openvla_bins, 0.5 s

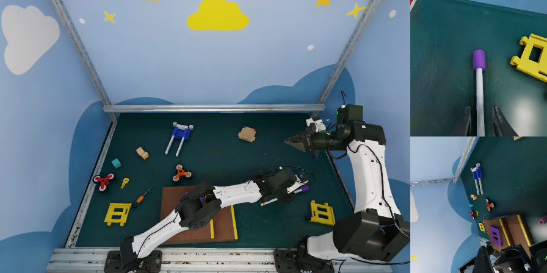R 284 15 723, -73 1 69, 45 76 47, 0. L 364 237 899, 71 23 67, 33 73 -59, 23. Camera 892, -1 -63 -78

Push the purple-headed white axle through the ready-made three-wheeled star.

128 128 128 128 128 128 0 135 132 134 127 127 129 63
